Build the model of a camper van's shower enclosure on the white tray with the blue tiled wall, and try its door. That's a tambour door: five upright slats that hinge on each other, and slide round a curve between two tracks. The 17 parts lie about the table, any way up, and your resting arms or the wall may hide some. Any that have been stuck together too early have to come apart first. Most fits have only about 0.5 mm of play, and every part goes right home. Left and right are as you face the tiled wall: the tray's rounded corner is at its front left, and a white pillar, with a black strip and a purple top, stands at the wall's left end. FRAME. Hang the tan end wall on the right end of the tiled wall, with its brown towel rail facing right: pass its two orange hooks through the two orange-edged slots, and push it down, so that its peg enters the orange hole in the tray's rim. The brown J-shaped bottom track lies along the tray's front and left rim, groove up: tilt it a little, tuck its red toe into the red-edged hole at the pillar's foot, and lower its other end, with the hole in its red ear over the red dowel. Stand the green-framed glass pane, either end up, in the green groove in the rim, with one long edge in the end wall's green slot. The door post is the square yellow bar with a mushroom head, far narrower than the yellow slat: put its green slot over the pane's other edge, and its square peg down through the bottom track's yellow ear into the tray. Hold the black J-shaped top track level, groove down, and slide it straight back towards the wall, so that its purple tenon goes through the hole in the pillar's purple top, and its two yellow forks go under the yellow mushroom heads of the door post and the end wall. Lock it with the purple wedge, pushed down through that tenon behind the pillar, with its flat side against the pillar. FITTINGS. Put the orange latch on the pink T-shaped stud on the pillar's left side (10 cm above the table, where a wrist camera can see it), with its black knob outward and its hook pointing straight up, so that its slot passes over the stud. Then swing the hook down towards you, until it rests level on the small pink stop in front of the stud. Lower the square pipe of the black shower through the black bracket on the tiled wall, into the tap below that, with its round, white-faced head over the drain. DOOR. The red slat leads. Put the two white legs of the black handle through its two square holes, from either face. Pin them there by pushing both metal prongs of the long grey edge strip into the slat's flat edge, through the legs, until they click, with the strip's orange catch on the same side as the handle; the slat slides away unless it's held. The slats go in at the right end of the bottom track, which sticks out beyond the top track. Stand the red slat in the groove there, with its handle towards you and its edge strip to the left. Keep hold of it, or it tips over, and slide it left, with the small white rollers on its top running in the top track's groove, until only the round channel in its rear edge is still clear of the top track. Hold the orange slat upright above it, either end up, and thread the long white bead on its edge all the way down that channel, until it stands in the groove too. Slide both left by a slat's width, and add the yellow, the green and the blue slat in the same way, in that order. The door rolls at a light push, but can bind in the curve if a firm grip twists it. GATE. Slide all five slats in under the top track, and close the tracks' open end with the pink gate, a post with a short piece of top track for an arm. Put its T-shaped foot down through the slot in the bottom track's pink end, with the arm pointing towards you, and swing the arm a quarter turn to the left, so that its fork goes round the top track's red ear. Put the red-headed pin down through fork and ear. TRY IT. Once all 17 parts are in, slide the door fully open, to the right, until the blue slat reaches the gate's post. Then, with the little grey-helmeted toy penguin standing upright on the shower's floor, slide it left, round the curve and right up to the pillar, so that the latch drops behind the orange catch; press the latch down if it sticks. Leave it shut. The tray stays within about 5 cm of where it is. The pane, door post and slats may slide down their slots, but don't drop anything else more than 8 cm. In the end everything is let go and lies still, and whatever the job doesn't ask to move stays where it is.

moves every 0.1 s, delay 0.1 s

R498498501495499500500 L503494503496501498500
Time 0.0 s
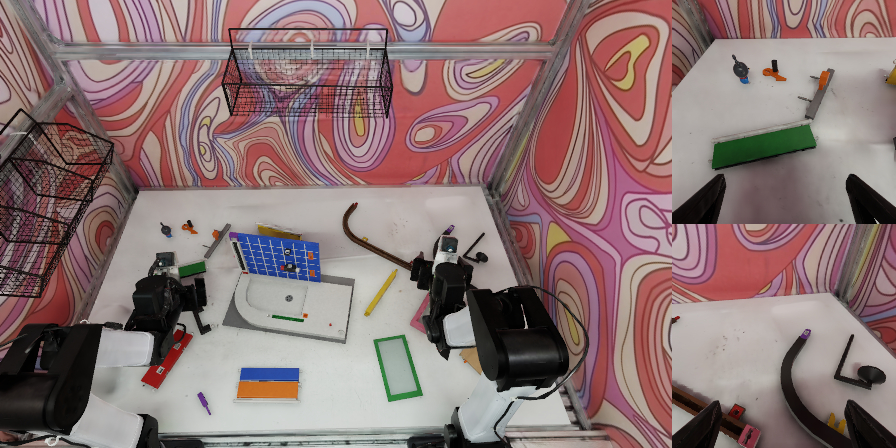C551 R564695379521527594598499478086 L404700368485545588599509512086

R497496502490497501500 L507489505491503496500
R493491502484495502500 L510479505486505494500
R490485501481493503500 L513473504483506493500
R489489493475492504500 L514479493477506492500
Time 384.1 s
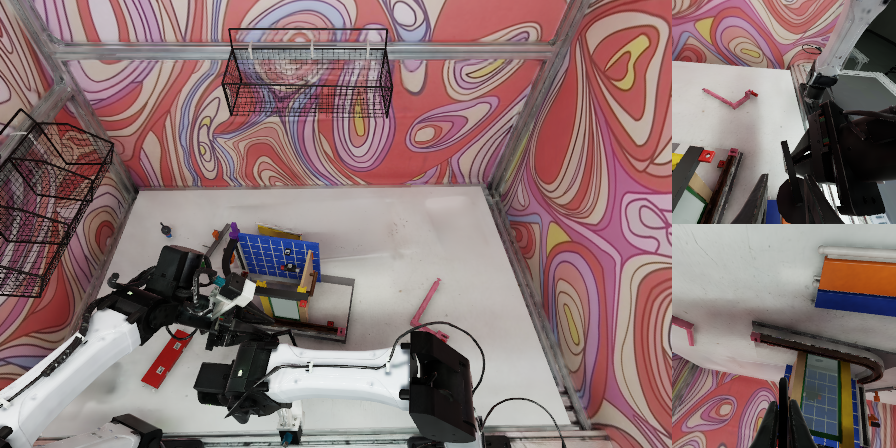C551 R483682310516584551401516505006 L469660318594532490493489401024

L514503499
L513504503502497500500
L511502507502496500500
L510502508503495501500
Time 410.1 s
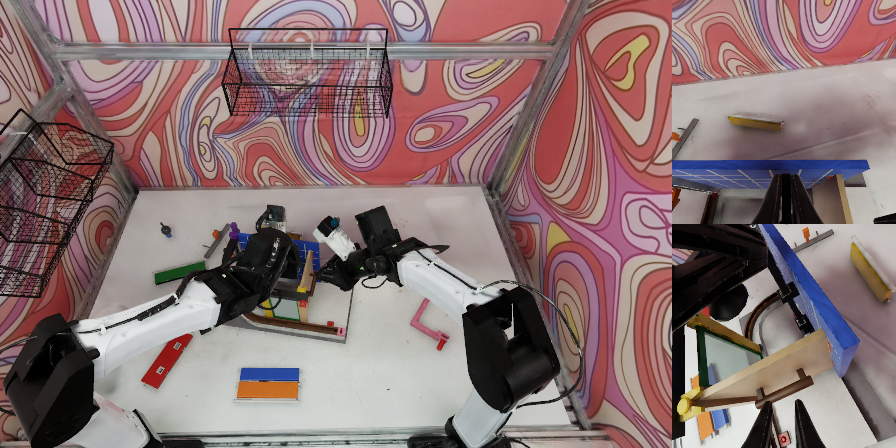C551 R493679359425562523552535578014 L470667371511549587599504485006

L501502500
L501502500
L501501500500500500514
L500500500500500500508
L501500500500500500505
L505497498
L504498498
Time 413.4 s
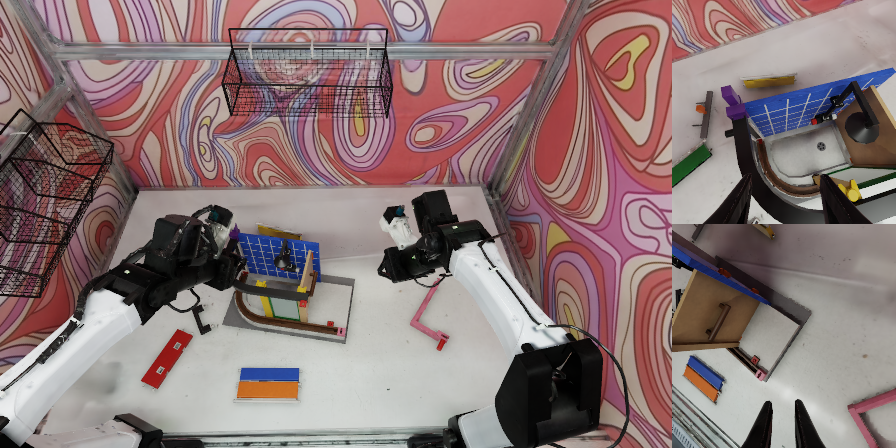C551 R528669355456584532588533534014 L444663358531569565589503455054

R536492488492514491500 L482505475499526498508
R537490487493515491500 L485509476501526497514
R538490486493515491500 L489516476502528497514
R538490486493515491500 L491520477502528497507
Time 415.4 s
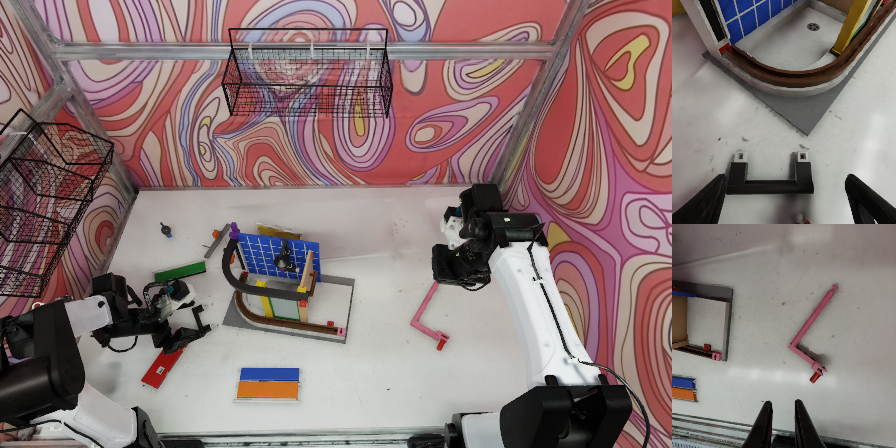C551 R553661347485594532599516497014 L416707345567563538550500413085

L498491505508502493500
L499491506507501494500
L498490507507501494500
L499490506507501494500
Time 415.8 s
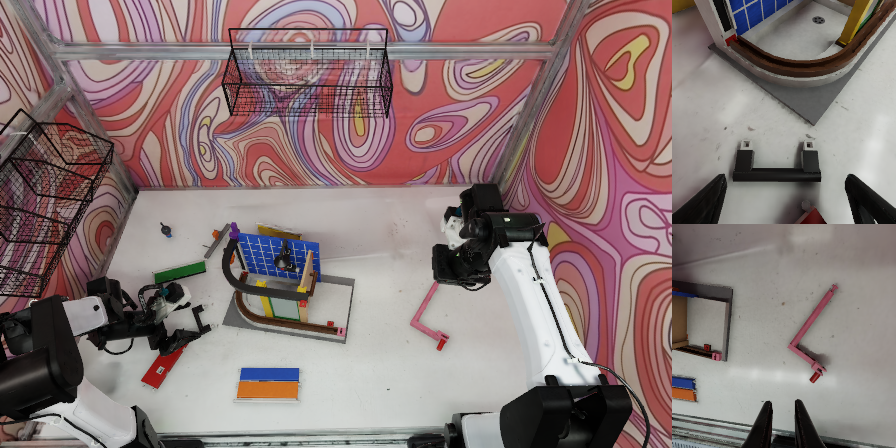C551 R553661347485594532599516497014 L413708345567563540551500414085

L501490506507501493500
L504489505507502493500
L506488505506502493500
L506487505506502493500
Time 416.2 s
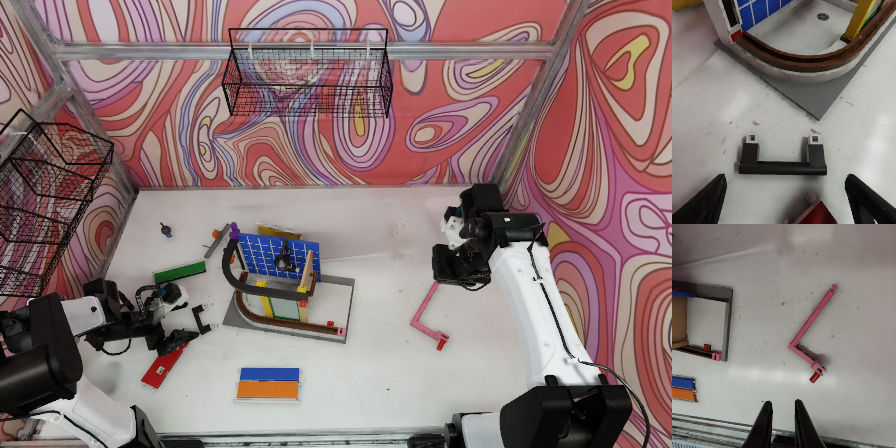C551 R553661347485594532599516497014 L412709346567563540551501414085

L506487505506502493500
L506487506506502494500
L506489505505501494500
L505491503504501495500
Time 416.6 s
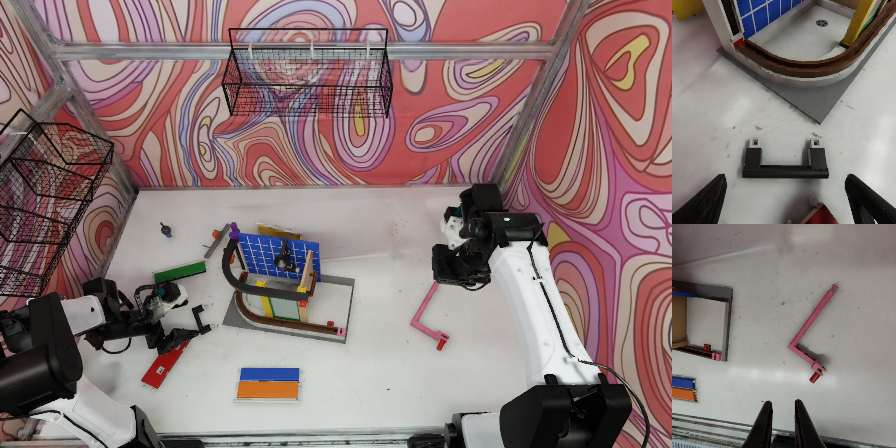C551 R553661347485594531599516497014 L412707347569559542550503414085

L504494501503501496500
L502496501
L501499500
hold
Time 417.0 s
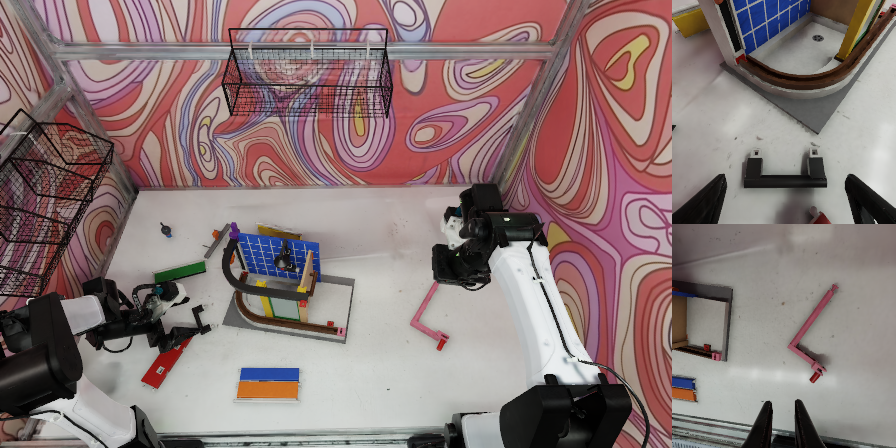C551 R553661347485594531599516497014 L413706347571556543549503413085

hold
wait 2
L502510500
L504518501
L506523502
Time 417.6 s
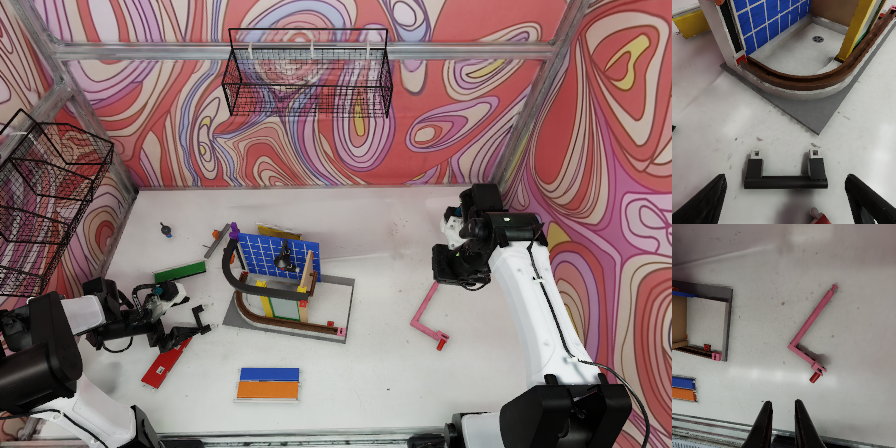C551 R553661347485594531599516497014 L413707348571556543550504413085

L508523501
L506518502
L505514502
L504509501
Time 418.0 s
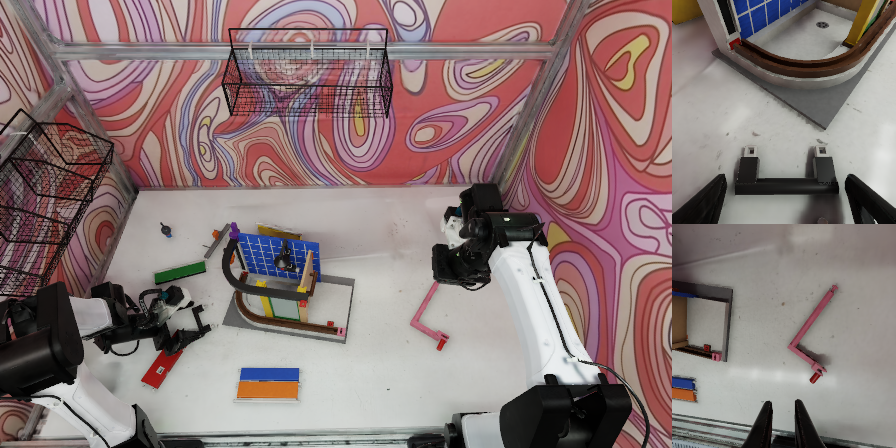C551 R553661347485594532599516497014 L414713348571556543550503413085

L504506499
L504504498499501501460
L504504498498501501460
L503504497498501501460
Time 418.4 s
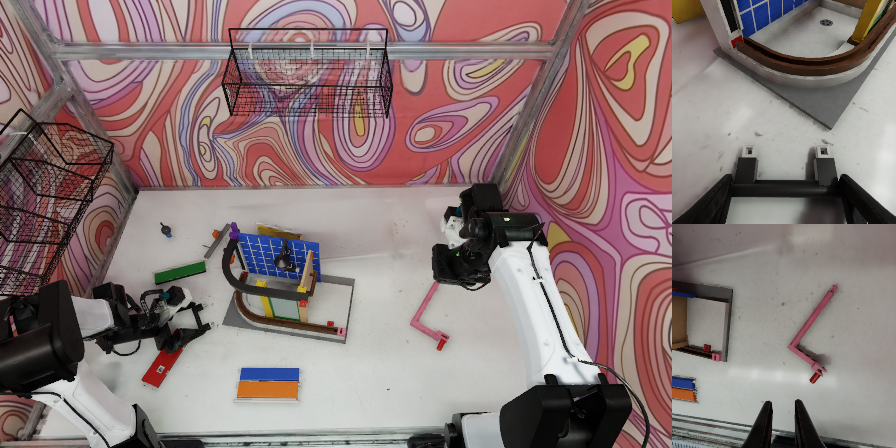C551 R553661347485594532599516497014 L414713349571555543550504414075

L503504498498501501460
L503504498498500501460
L502500497
L501496497
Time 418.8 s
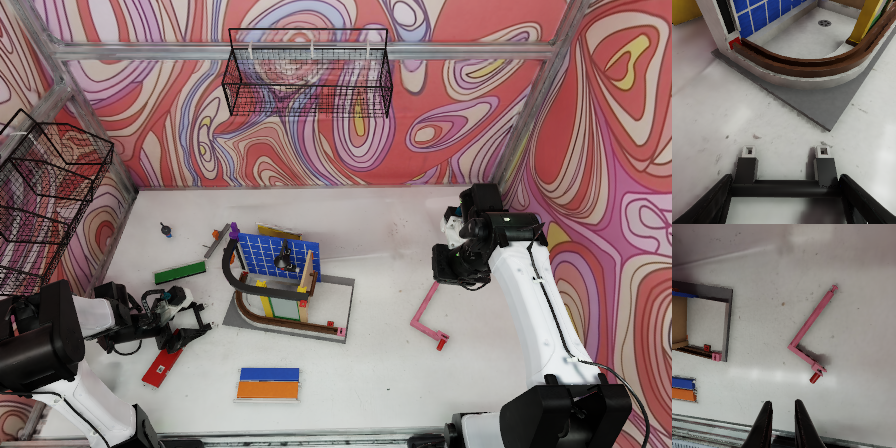C551 R553661347485594532599516497014 L415713349571555543549504413075

L503490498
L507483499
L510477500
L510474501
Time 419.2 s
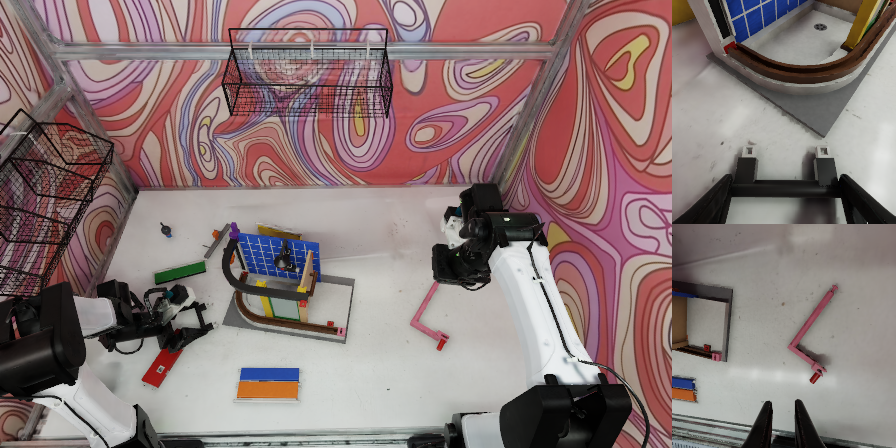C551 R553661347485594532599516497014 L417711349572556542548503412075

L506481500
L502489499
L498495499
L498496500
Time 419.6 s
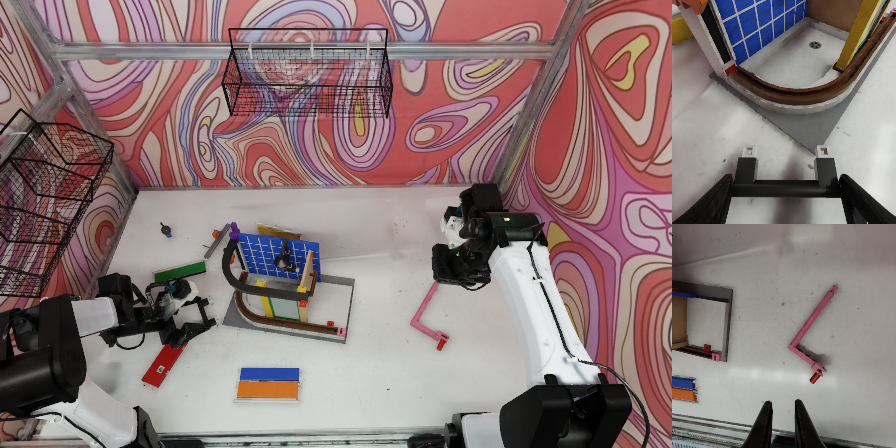C551 R553661347485594532599516497014 L419707349572556541549502413075

L498496500
L498495501
L498496501
L499498501
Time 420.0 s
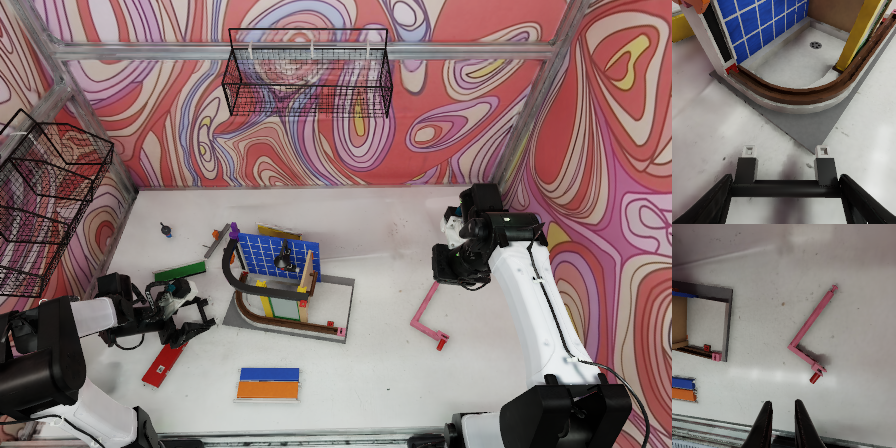C551 R553661347485594532599516497014 L419706349571557542549502413075

hold
hold
L505492498498502504490
L510485494496503508490
L509481492494503515490
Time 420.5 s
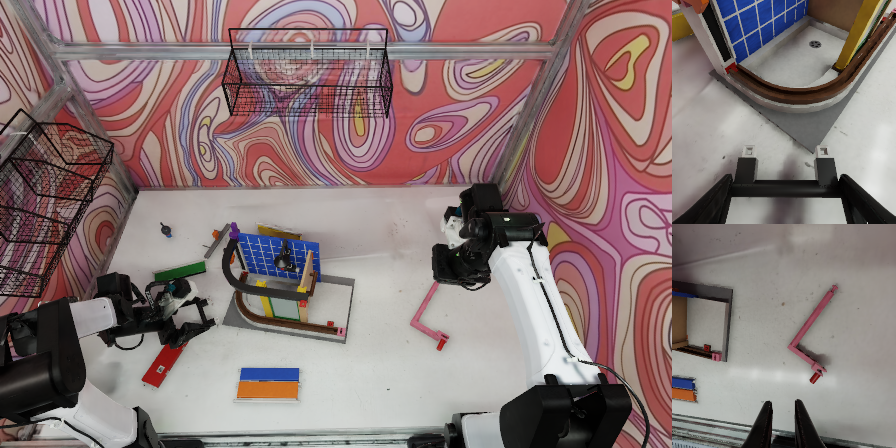C551 R553661347485594532599516497014 L421703347569561539547503412075

L504481491494502519490
L496489490493501522490
L492496488493501524490
L489500487494503525490
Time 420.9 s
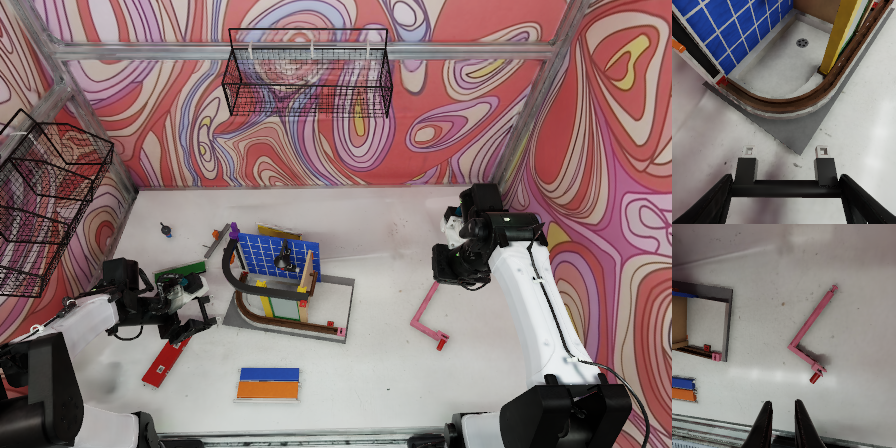C551 R553661347485594532599516497014 L423698345556575534542510410075

L487500488496504525490
L486499490498505526490
L485498491500507526490
L485496492500508526490
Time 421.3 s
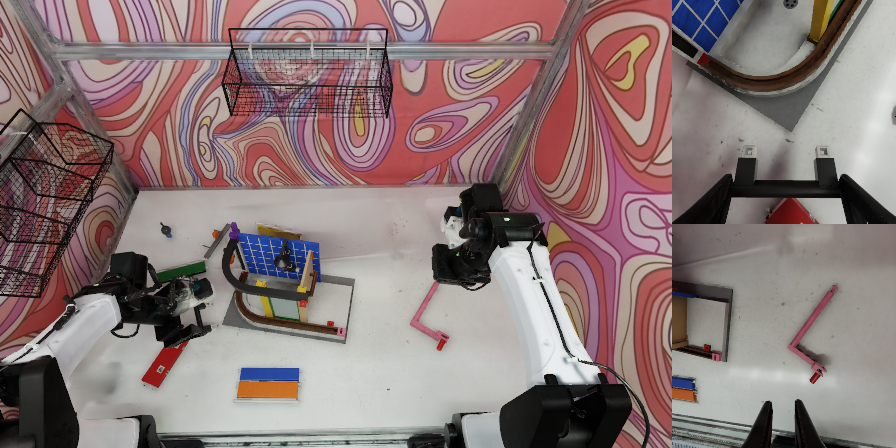C551 R553661347485594532599516497014 L421697341539588529534516407075

L484496493501508526490
L484495493501509526490
L483495492501509526490
L482495493501510526490
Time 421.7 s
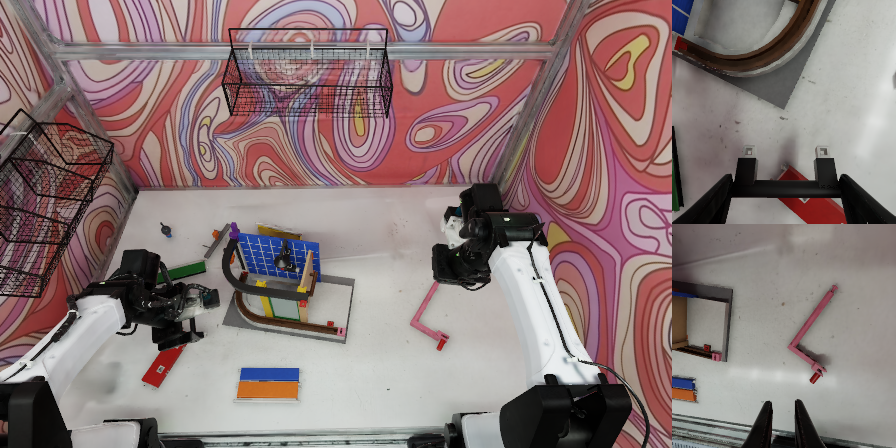C551 R553661347485594532599516497014 L419696337520595526520522405075

L481495493501510526490
L481495493500510526490
L481495493500511526490
L481495493500511526490
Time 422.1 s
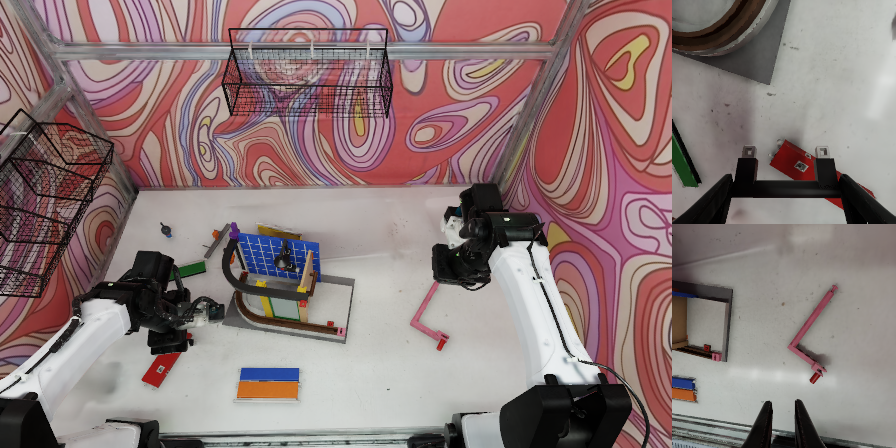C551 R553661347485594532599516497014 L417696334503597524506523403075

L481495493500511526490
L481496493499511526490
L481499491498511526490
L480502490497512526490
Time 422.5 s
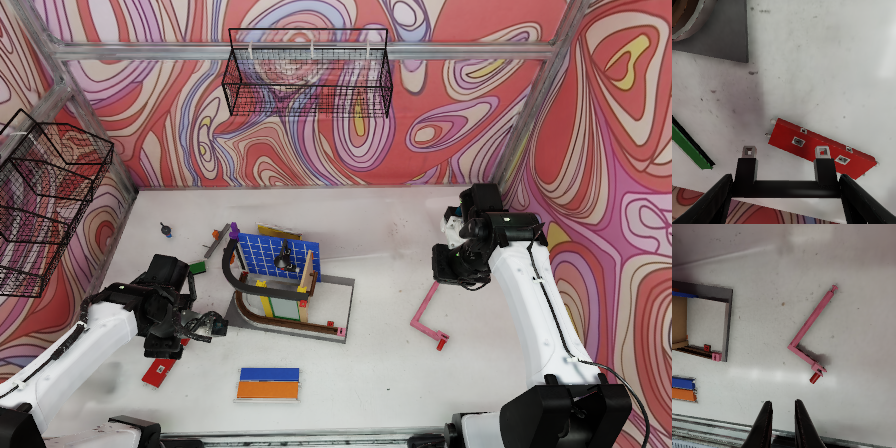C551 R553661347485594532599516497014 L415695331484596524489522403075

L479505488496512526490
L479508486495512526490
L479509486495512526490
L481511488495511524490
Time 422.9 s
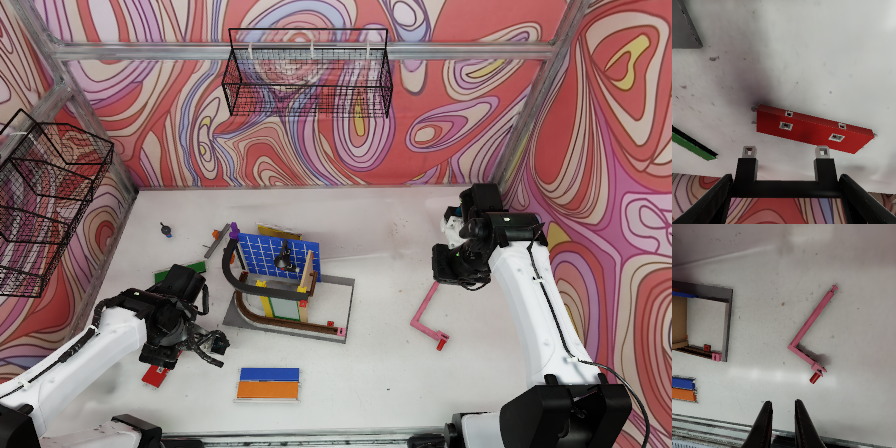C551 R553661347485594532599516497014 L411699327465591523471513405075

L482512490495510521490
L484511493496508518490
L488508497497506514490
L491507500499504510490
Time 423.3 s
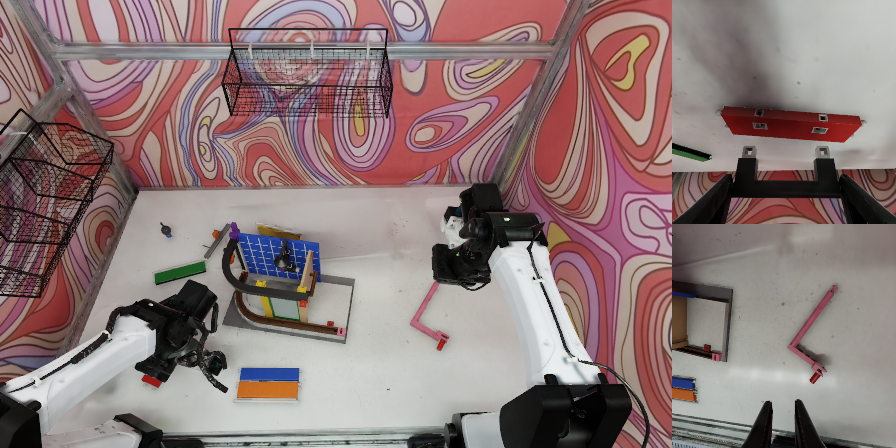C551 R553661347485594532599516497014 L409702323455586522463505407075

L493508502499503508490
L493510501499503507490
L494511500498503507490
L495511500499503506490
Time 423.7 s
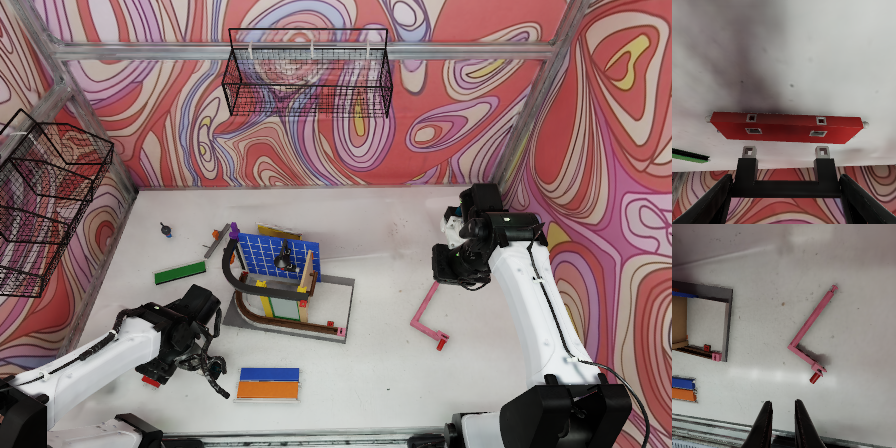C551 R553661347485594532599516497014 L408704323452585523462503408075

L495508501499503506490
L495505501499502505490
L495503501499502505490
L495502501499502505490
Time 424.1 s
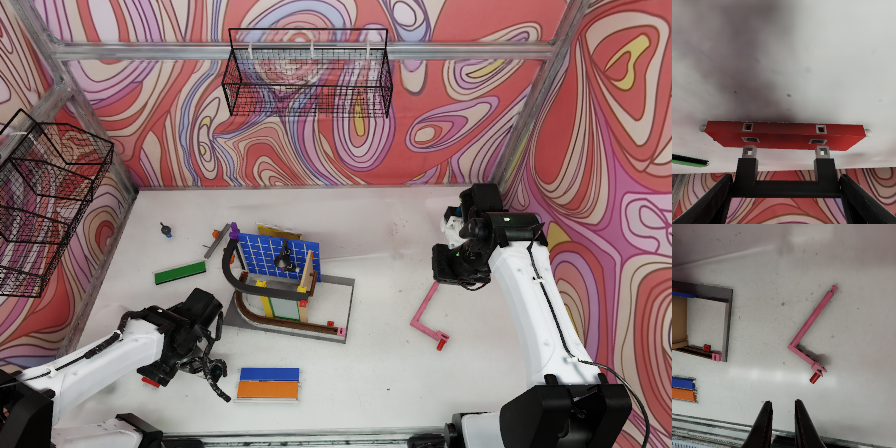C551 R553661347485594532599516497014 L408705324452585523461503408075

L495502500499502505490
L495503499498502505490
L496502499498501504490
L497501500
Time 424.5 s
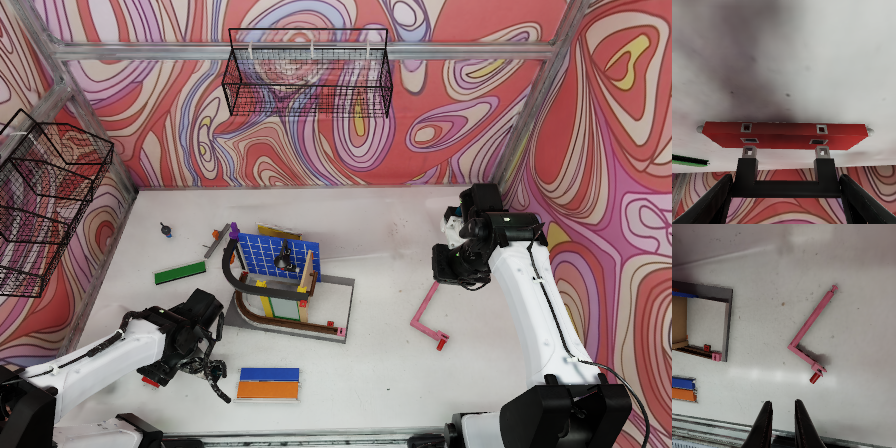C551 R553661347485594532599516497014 L407706323449583523460500408075

hold
hold
hold
hold
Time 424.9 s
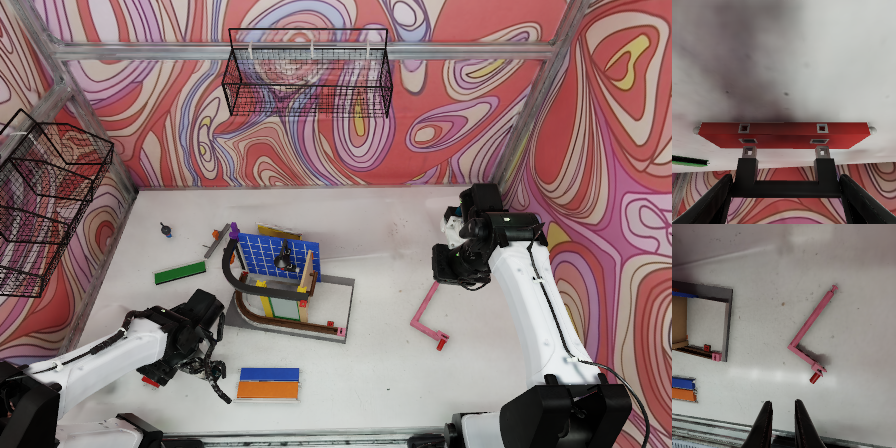C551 R553661347485594532599516497014 L407707324448583522459499409075

hold
L501501501500499500490
L501502502499497500490
L501503502
L502502503
L503502503502498498490
L503503502501498498490
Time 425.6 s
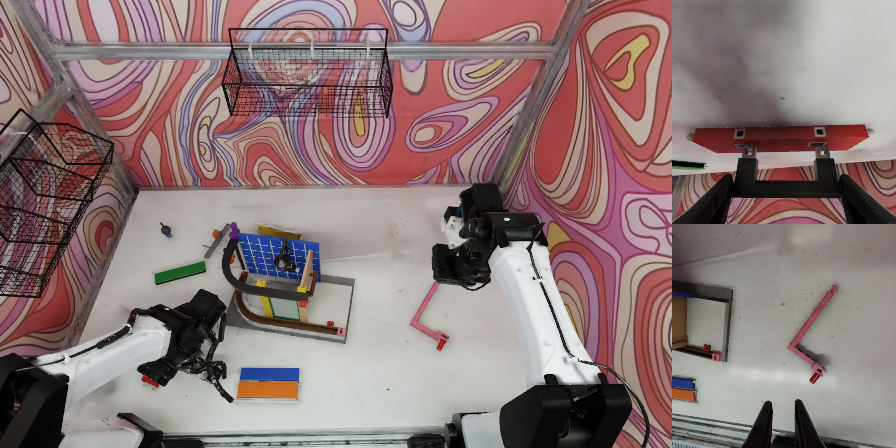C551 R553661347485594532599516497014 L406707324447582521460498408075

L503506502
L503508501
L504511500
L505513499500498497490
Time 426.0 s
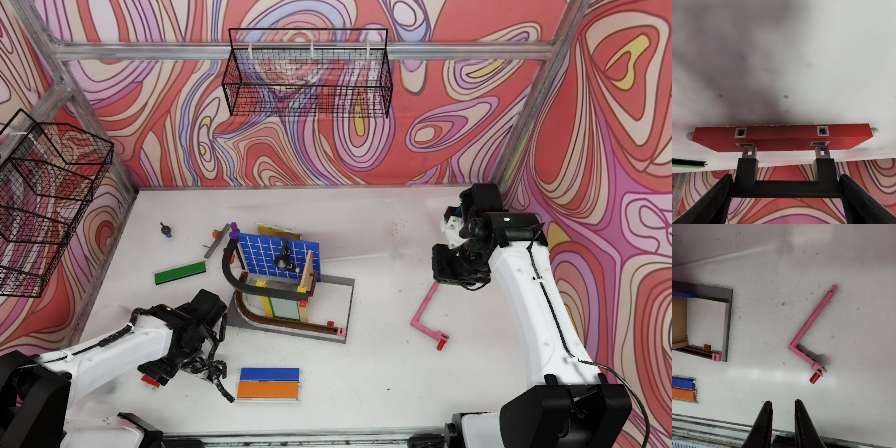C551 R553661347485594532599516497014 L406707325445581522460498408075

L505513498500498496490
L505512497499498495490
L505512496498499495490
L506512495497499494490
